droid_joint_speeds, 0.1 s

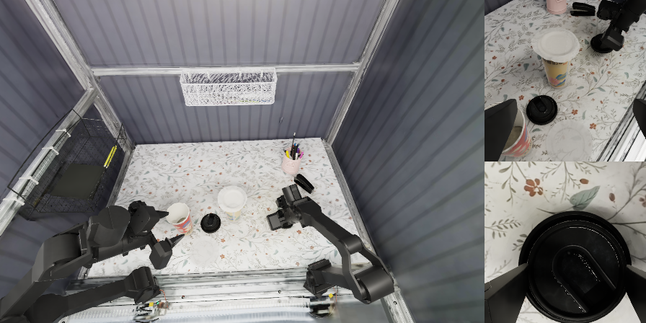R joints -33 73 36 -32 0 0, 248 -226 45, 34 10 -93, 30 -95 0, 63. L joints 1 41 73 -70 -7 -7, 111 156 325, 50 -62 -60, -77 -64 1, 84. Camera -129 -42 898, 63 -1 -78, -2 -100 -1

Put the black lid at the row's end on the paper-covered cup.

[0.22, 0.07, 0.74, -0.67, 0.08, 0.21, 0.33, 0.00, 0.00, 0.00, 0.00, 0.00, 0.00, 0.03]
